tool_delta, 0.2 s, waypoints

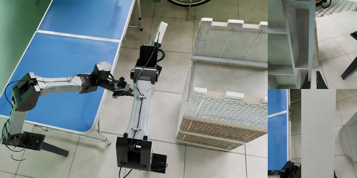R -9 750 461, -2 79 61, 92 25 -30, 27. L -79 868 391, 89 34 -30, -37 14 -92, 12. Camera 976, -8 90 43, 100 9 0

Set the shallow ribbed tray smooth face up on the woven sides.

R521490476503512492473 L470511503498495492499
